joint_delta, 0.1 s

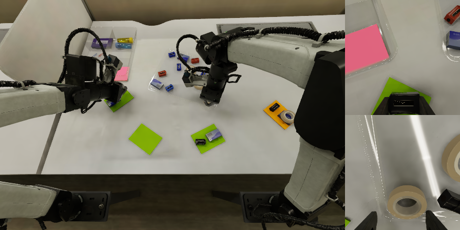R joints 25 123 95 -63 0 -42, 364 -139 35, -2 -1 -100, 92 -39 -1, 56. L joints -11 97 48 -1 7 10, 404 209 53, 61 -25 -75, -40 -92 -1, 34. Camera 59 -7 541, 42 2 -91, 0 -100 -3

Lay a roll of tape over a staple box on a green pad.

R497503483534500494499 L493531482533498500489
